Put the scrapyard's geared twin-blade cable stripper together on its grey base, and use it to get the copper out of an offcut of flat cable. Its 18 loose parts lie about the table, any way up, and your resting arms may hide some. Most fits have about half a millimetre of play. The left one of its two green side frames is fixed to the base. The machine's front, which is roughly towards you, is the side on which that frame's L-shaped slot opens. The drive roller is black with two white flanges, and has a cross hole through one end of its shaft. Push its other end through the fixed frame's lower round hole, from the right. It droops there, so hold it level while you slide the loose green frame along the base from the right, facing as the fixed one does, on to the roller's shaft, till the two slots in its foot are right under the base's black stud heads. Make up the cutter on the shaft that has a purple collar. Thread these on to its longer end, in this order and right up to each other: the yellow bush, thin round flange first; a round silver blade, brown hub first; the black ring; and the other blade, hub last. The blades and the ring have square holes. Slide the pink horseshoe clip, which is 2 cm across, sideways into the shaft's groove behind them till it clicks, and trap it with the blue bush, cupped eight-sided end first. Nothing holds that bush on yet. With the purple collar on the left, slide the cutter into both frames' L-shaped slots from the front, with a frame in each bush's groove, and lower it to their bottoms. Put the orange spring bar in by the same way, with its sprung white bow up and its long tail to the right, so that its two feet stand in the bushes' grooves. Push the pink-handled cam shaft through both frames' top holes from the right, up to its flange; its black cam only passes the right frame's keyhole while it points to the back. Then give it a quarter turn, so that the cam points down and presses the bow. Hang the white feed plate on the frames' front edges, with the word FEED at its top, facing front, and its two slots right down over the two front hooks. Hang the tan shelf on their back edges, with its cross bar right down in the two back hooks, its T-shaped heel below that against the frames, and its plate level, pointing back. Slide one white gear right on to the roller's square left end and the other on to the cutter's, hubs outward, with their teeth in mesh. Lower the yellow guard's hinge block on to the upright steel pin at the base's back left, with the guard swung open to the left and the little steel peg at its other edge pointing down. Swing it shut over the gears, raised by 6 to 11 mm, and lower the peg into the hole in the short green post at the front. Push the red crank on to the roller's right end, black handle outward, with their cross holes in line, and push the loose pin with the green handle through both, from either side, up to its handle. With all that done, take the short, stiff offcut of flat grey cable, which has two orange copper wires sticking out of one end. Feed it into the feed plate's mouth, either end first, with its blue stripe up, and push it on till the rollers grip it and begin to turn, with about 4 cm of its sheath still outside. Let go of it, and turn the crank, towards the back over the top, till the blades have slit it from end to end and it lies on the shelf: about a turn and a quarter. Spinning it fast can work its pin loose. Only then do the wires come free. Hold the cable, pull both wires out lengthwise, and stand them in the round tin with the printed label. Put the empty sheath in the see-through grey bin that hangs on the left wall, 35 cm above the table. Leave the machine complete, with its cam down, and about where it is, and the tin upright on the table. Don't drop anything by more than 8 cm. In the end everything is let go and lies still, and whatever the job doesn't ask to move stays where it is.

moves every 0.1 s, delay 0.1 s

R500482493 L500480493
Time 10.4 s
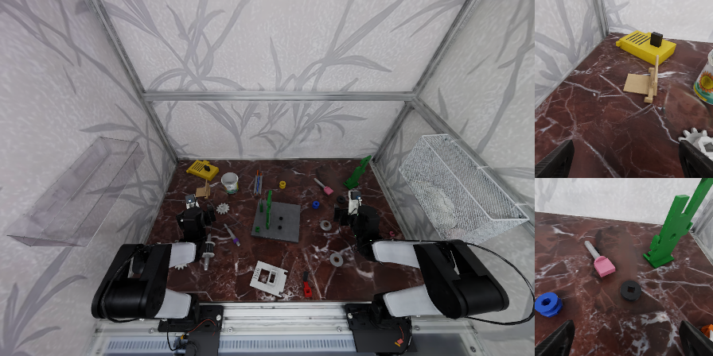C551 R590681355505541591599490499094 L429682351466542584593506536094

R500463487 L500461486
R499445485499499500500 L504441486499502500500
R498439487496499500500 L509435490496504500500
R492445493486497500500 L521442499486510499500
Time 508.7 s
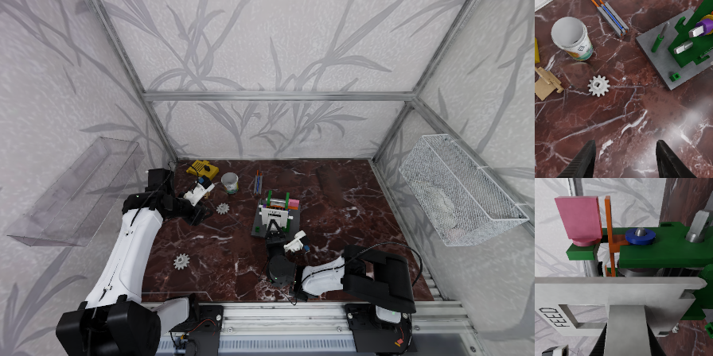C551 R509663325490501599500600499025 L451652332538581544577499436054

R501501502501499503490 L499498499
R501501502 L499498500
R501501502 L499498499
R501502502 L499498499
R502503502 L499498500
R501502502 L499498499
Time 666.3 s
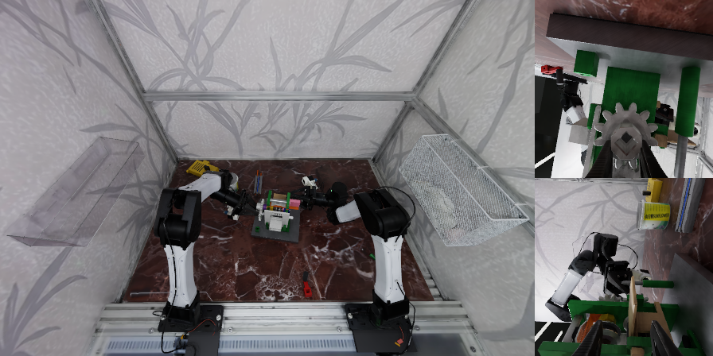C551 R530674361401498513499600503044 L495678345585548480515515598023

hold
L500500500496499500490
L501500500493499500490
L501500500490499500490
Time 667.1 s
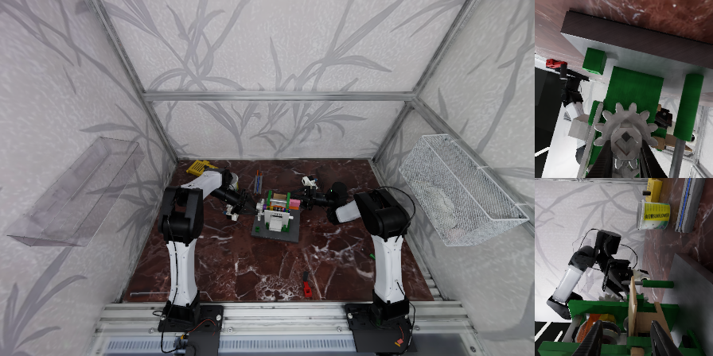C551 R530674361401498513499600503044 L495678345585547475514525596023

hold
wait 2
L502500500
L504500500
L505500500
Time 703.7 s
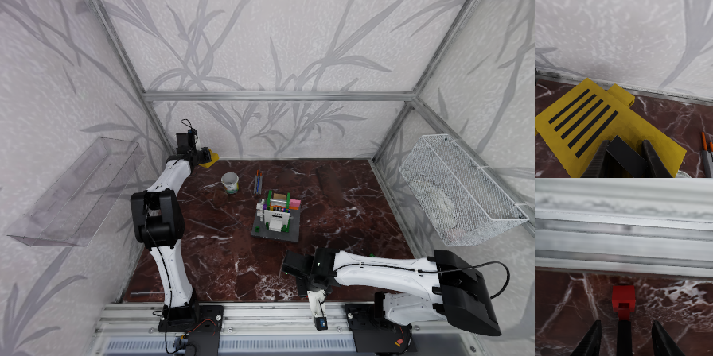C551 R540690276500600495400500493046 L436655406512563577597475506028

L540461458488511475490
L538458455488510475490
L537457453488509476490
L541466449485510475490
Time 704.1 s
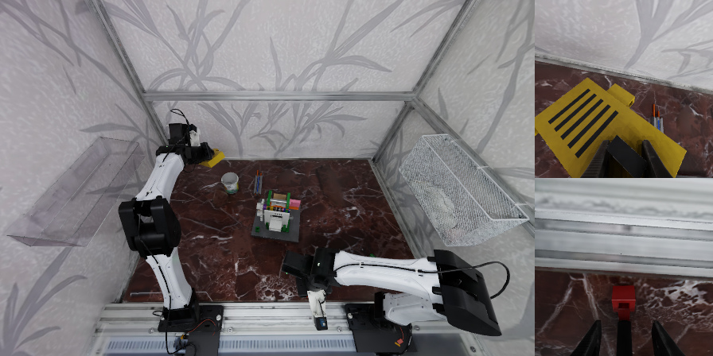C551 R540690276500600495400500493046 L446641394532565569589455501028

L544476446482511474490
L549497447477512475490
L552512449473514476490
L553523451470514477490
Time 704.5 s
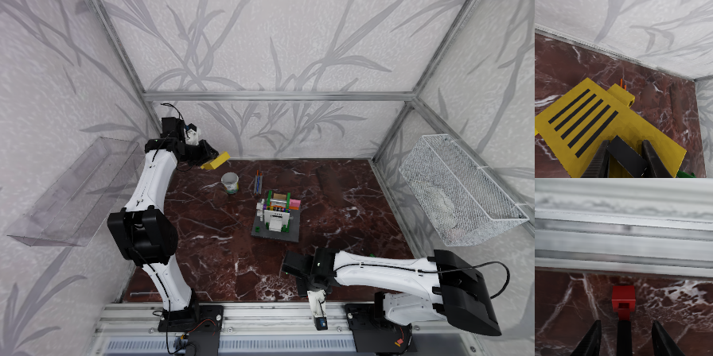C551 R540690276500600495400500493046 L455637382549567555580440503028

L554526451469514478490
L552526452468513478490
L549528452466512478490
L546529452463510478490
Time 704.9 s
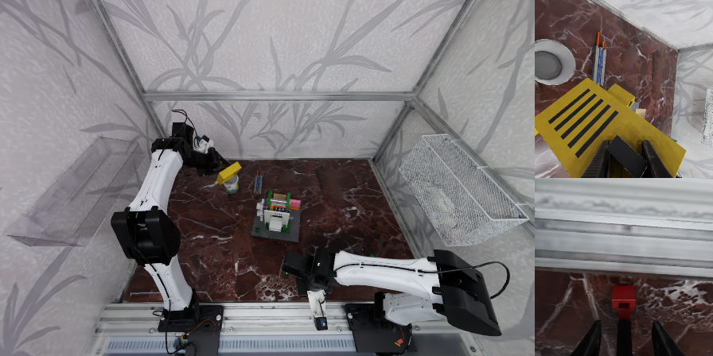C551 R540690276500600495400500493046 L469640369566568532569428508028

L545528451461509478490
L540525455462507480490
L536521459465506481490
L527522471472504485490
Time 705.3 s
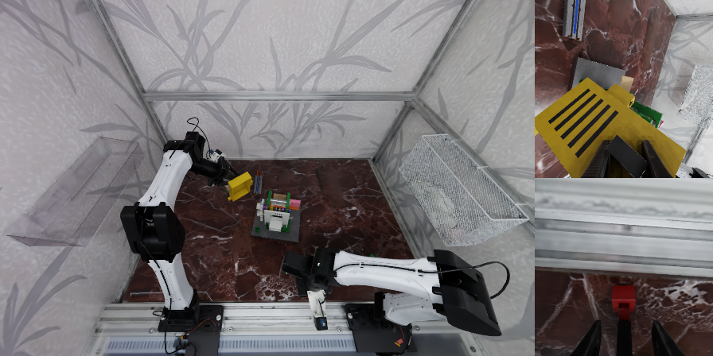C551 R540690276500600495400500493046 L480644357578562508559422523028

L521526481478502489490
L516529490483501492490
L514531494486500493490
L512525497488500494490
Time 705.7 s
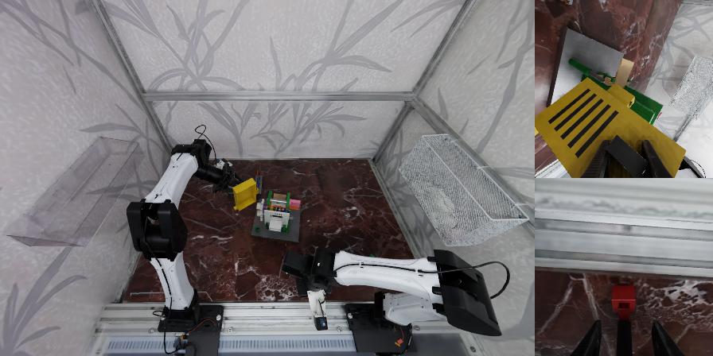C551 R540690276500600495400500493046 L482649355581559502556422529028

L511520497489500494490
L510514496490500494490
L509512494490500495490
L509513493489500495490
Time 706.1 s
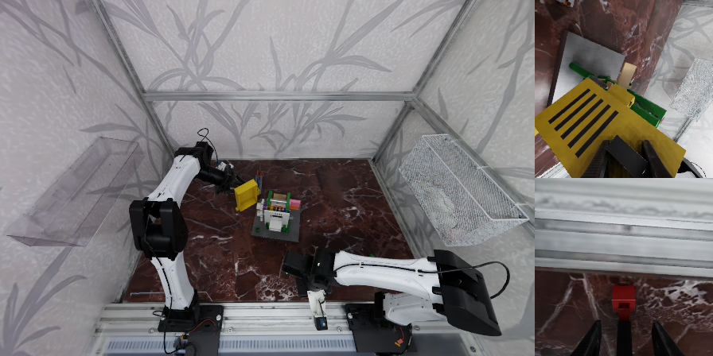C551 R540690276500600495400500493046 L483651356581559503555422529028

L508512492489501495490
L508512492489501495490
L508512492489501495490
L508512492489501495490
L508512492489501495490
L508512492489501495490
L508512492489501495490
L508512492489501495490
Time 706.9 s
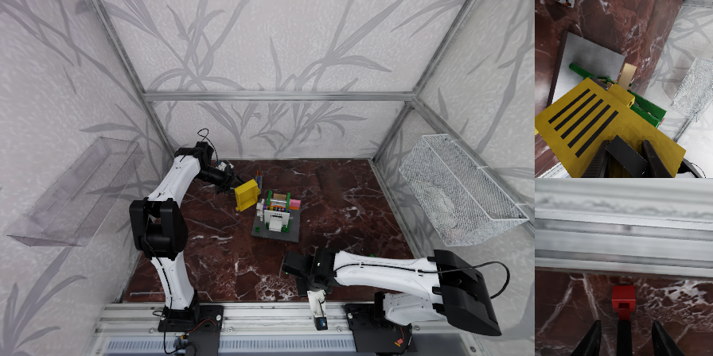C551 R540690276500600495400500493046 L483651356582558502554422530028

L507511492490501496490
L505507493492500497490
L503502495496500498490
L501499497
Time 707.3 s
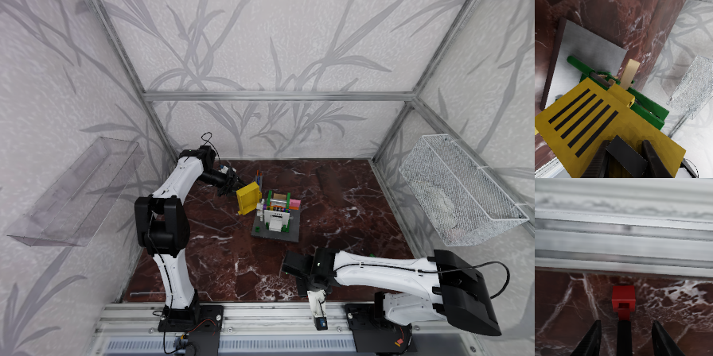C551 R540690276500600495400500493046 L485654355583556498553422534028

L501499498
L501499498
L501500498
L501500498
L501500498
L500500498
L500500498
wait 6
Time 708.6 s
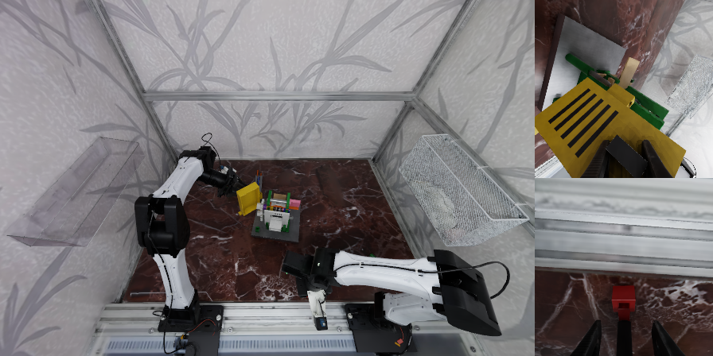C551 R540690276500600495400500493046 L485654354584555497552422536028

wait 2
L503499501
L505500503499500501490
L505500504
L504502505
L502504506
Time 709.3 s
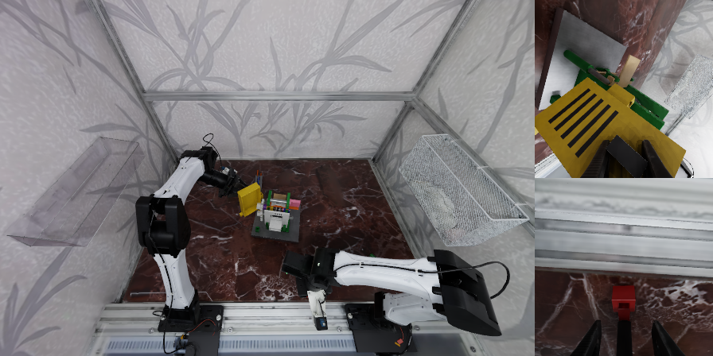C551 R540690276500600495400500493046 L486655354583555496552423538028

L501503506
L501502506
L501502506
L501502505
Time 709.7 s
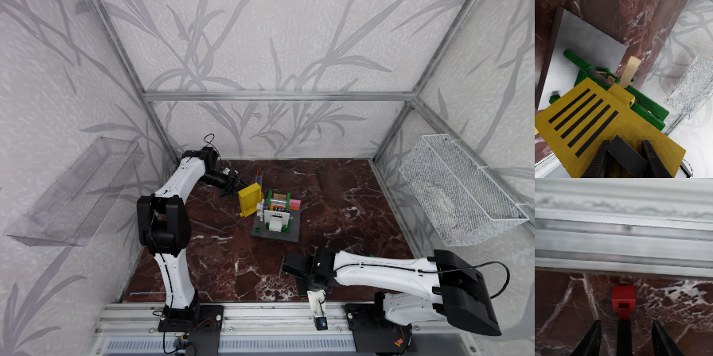C551 R540690276500600495400500493046 L487655354583555496552424538028

L500502505
L500502505
L500502505
L500502505
L500502505
L500501505
L500501504
L500499503
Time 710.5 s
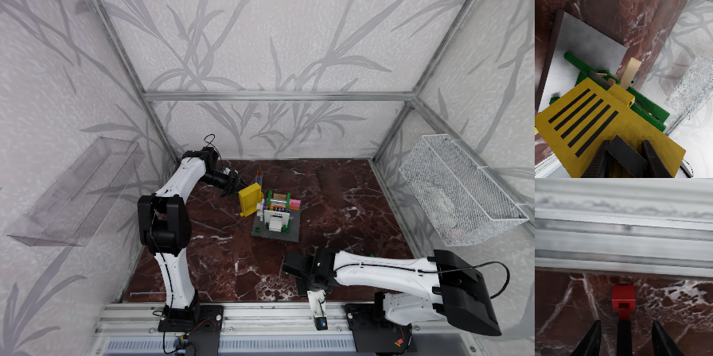C551 R540690276500600495400500493046 L487656355584555496552423538028

L500498503
L500498502
L500498502
L500498502
L500498502
L500498502
L500498502
L499498502
hold
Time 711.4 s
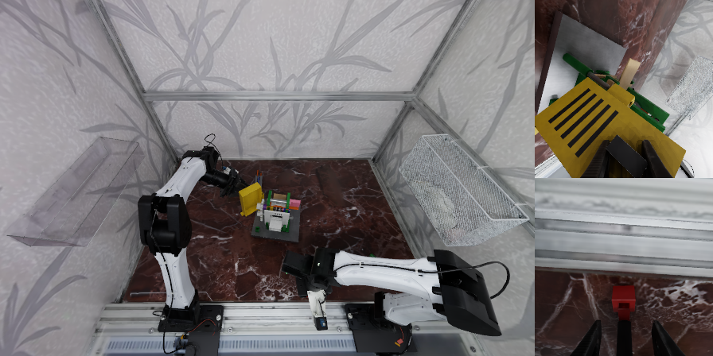C551 R540690276500600495400500493046 L487655355584555496552423536028

hold
hold
hold
hold
hold
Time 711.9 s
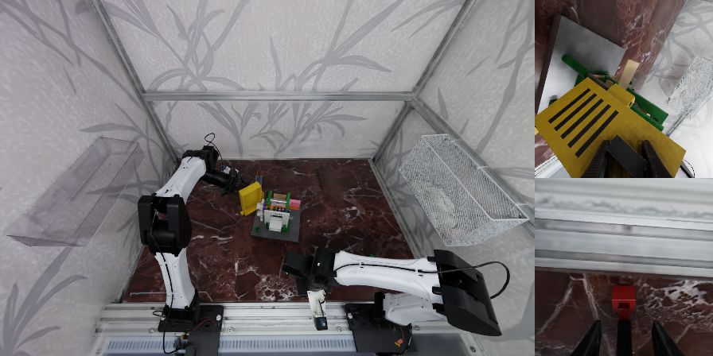C551 R540690276500600495400500493046 L487655355583555497552423536028

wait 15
L500503500501501500490
L500506500
L500509500
L500511500
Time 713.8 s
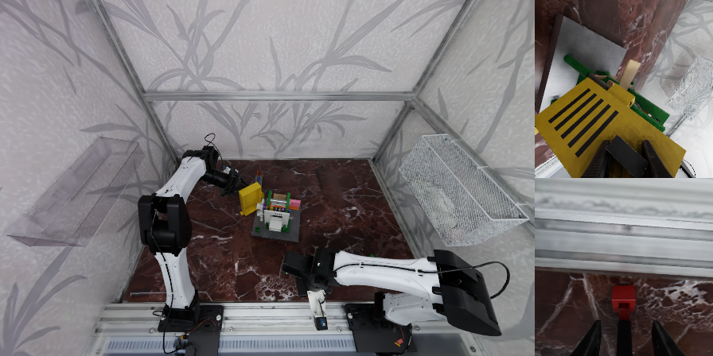C551 R540690276500600495400500493046 L487655355583556497553423536028

L500513500
L500512499
L500510499
L500508499
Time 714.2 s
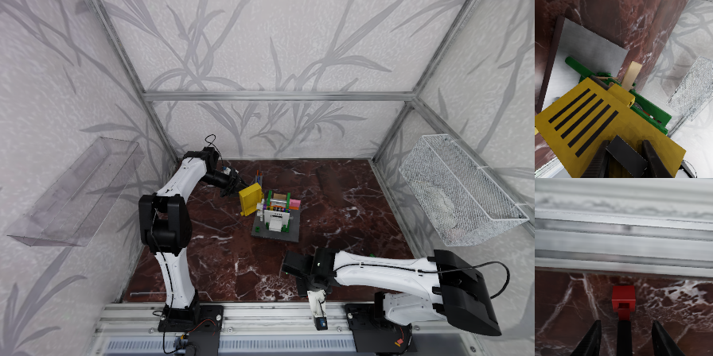C551 R540690276500600495400500493046 L487656356583555497553423536028

L500508499
L500508499
L500508499
L500508499
L499507499
L500503501
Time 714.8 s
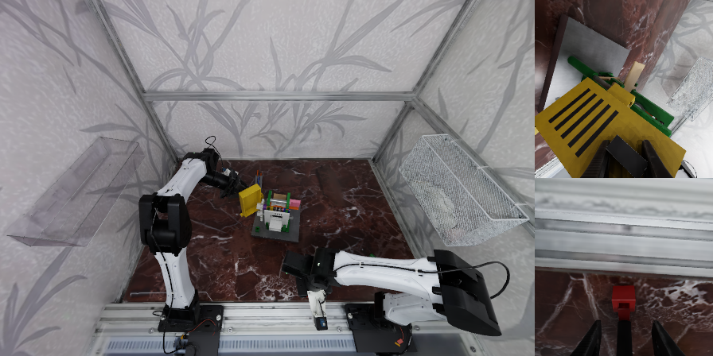C551 R540690276500600495400500493046 L486658355583555496553423536028

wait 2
L500502501
L500504500502500500490
L500507500
L500507501501500499490
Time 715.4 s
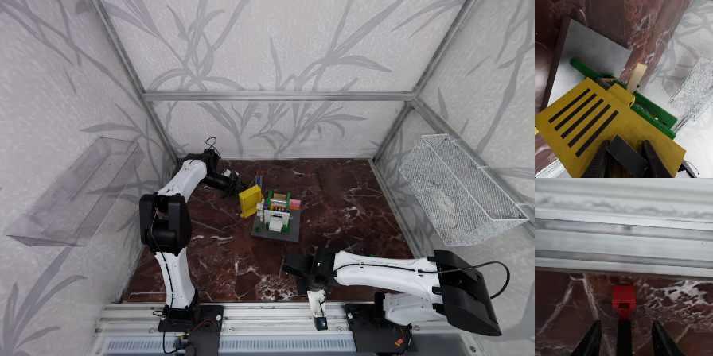C551 R540690276500600495400500493046 L486661355583556496553423536028

L500503502
L500503501500500500490
L501503501
L501502501
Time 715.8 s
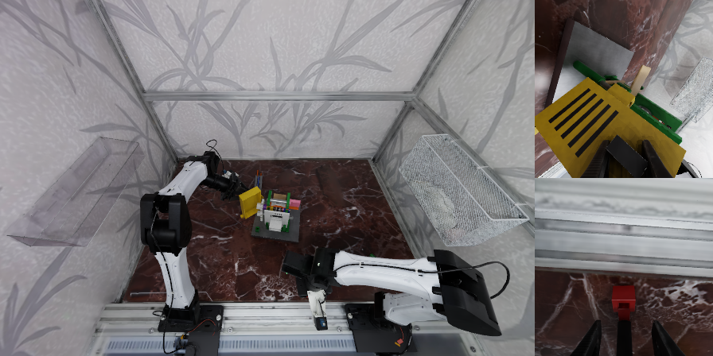C551 R540690276500600495400500493046 L486662355583556496553423536028

hold
hold
L500502500501500500490
L500504500
L500506500
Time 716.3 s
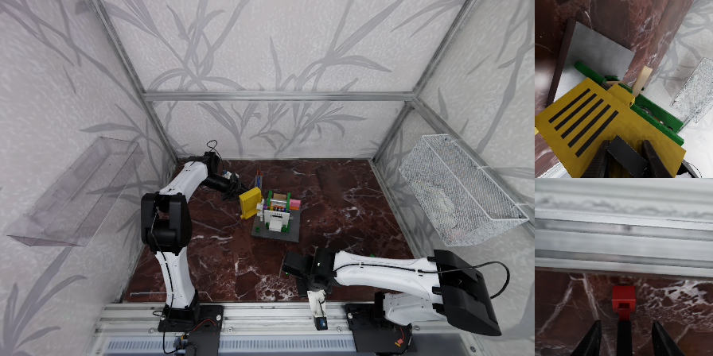C551 R540690276500600495400500493046 L486663355583556496553423536028

L500505501
L500503501
hold
hold
